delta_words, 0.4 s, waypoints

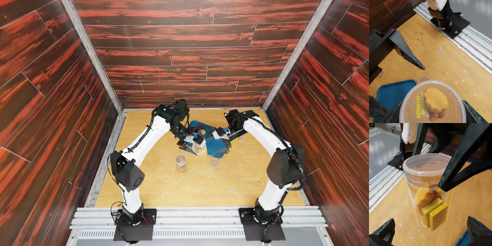R 119 639 380, -86 41 -30, -38 -14 91, 90. L 59 605 351, 70 65 -30, -57 27 -78, 66. Camera 881, -1 77 64, 100 1 0

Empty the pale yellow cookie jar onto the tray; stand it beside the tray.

R left 28 down 6 tipaway 0 open 1 L down 1 tipaway 0 close 40
